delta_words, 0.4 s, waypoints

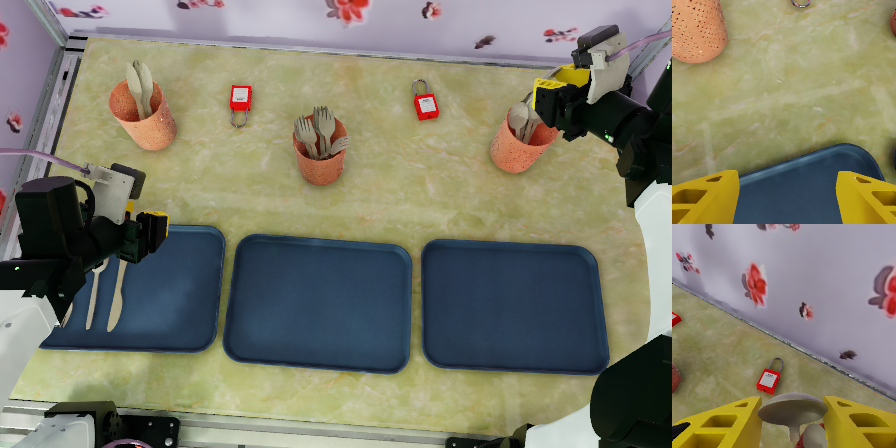R 306 605 433, -45 40 80, 86 -3 50, 31. L -289 756 292, 28 71 64, 94 -7 -33, 50. Camera 879, 1 94 34, 100 -1 0

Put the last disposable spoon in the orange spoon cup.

R right 45 down 43 away 26 tipnear 8 cw 8 tipright 3 close 31 L left 20 down 2 near 1 tipaway 5 ccw 8 tipleft 3 open 1
